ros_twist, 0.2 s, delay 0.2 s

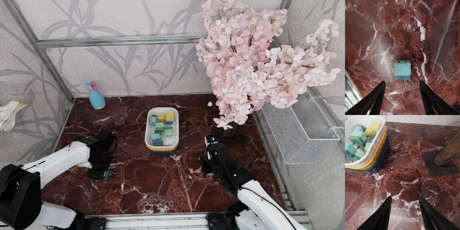R 240 -226 128, 70 12 -71, 18 -98 1, 57. L 215 246 65, 4 17 -99, 98 -21 0, 67. Camera -122 -76 873, 63 0 -78, -3 -100 -2

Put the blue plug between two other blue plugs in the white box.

right_twist: {linear: {x: 0.000, y: 0.000, z: 0.000}, angular: {x: 0.00, y: 0.00, z: 0.00}}
right_gripper: {position: 0.057}
left_twist: {linear: {x: 0.000, y: 0.010, z: -0.064}, angular: {x: 0.00, y: 0.01, z: -0.01}}
left_gripper: {position: 0.068}
